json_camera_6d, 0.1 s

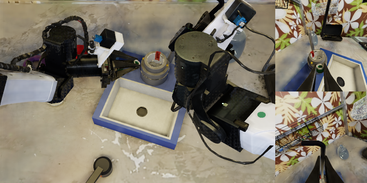R 137 -141 524, 29 -80 52, 87 45 21, 11. L -10 -72 687, 97 -7 22, 17 87 -47, 17. Camera 696, 0 -48 -88
{"right": {"position": [0.137, -0.141, 0.524], "rotation": [0.405, -0.394, -0.825, 0.867, 0.453, 0.209], "gripper": 0.011}, "left": {"position": [-0.010, -0.072, 0.687], "rotation": [0.158, -0.493, -0.855, 0.169, 0.867, -0.469], "gripper": 0.017}}

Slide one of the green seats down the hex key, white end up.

{"right": {"position": [0.135, -0.143, 0.521], "rotation": [0.407, -0.391, -0.826, 0.865, 0.455, 0.210], "gripper": 0.000}, "left": {"position": [0.006, -0.081, 0.673], "rotation": [0.096, -0.408, -0.908, 0.069, 0.913, -0.403], "gripper": 0.016}}
